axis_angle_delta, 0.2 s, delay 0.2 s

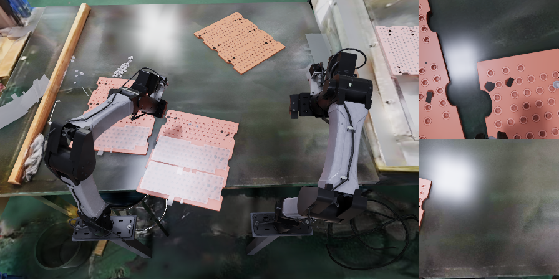R 273 -358 307, 47 -1 -88, -1 -100 0, 92. L 425 128 124, 49 -20 -85, -40 -91 -1, 11. Camera -194 -45 932, 51 -2 -86, -2 -100 1

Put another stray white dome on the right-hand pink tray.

right position: 0.0 0.0 0.0
left position: -1.5 -4.7 -1.2; rotation: -0.12 0.04 -0.99 6.0; gripper: 0.7
